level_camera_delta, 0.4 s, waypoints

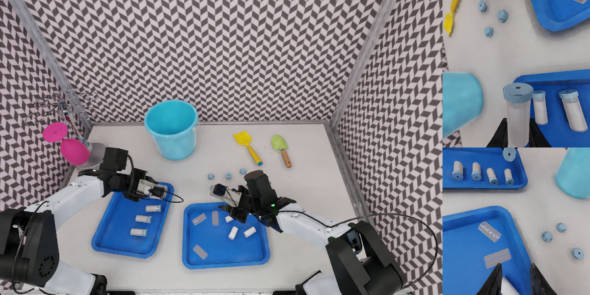R -4 774 399, -71 61 36, 31 -18 93, 31. L -246 779 469, 50 78 38, -23 54 -81, 22. Camera 881, -1 77 64, 100 1 0

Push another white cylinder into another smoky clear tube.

R536536484489458440498 L420531490444483529495
